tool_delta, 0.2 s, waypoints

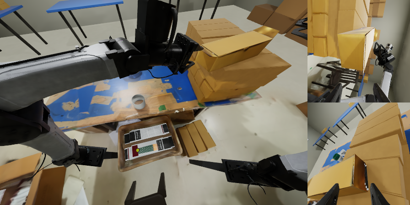R 536 148 405, -56 31 77, 73 62 29, 50. L 141 181 303, 88 28 38, 25 -96 11, 50. Camera 528, -4 85 52, 100 4 0

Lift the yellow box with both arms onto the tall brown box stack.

R498500496503500501501 L502507487497500501501
